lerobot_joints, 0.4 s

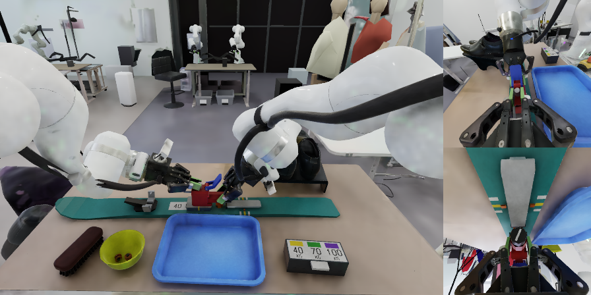R joints 36 25 -8 -108 57 136 79, 552 10 57, -3 60 -80, -100 -4 0, 37. L joints -33 21 24 -120 -90 107 139, 550 88 107, 2 -94 -35, -100 -2 0, 13. Camera -99 1 590, 88 1 -47, 1 -100 0
{"right_j1.pos": 36.4, "right_j2.pos": 25.2, "right_j3.pos": -7.5, "right_j4.pos": -107.7, "right_j5.pos": 57.2, "right_j6.pos": 136.4, "right_j7.pos": 79.3, "right_grip.pos": 45, "left_j1.pos": -32.5, "left_j2.pos": 20.6, "left_j3.pos": 23.7, "left_j4.pos": -120.2, "left_j5.pos": -90.0, "left_j6.pos": 107.2, "left_j7.pos": 138.7, "left_grip.pos": 16}

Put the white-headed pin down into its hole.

{"right_j1.pos": 36.4, "right_j2.pos": 25.2, "right_j3.pos": -7.6, "right_j4.pos": -107.7, "right_j5.pos": 57.2, "right_j6.pos": 136.4, "right_j7.pos": 79.3, "right_grip.pos": 0, "left_j1.pos": -32.3, "left_j2.pos": 20.9, "left_j3.pos": 23.4, "left_j4.pos": -120.0, "left_j5.pos": -90.0, "left_j6.pos": 107.2, "left_j7.pos": 138.8, "left_grip.pos": 34}
